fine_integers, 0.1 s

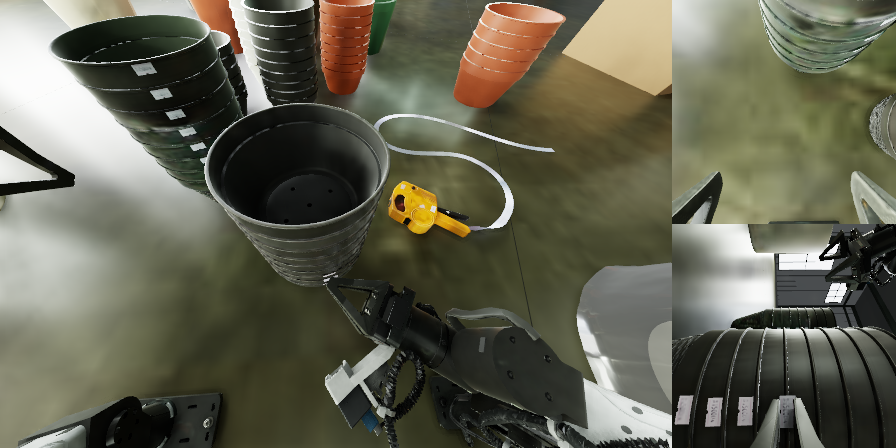R 171 -15 181, 52 85 3, -2 -2 100, 10. L 275 330 300, 48 -1 -88, -3 -100 0, 94. Camera 112 -5 456, 51 -5 -86, -5 -100 3
17108,-1541,18141,5173,18845,19270,1045,27548,33029,30000,30424,-407,7706,9398

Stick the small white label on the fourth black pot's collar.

17306,-1556,18040,5257,18822,19276,674,27546,33022,30014,30421,-408,7713,9400
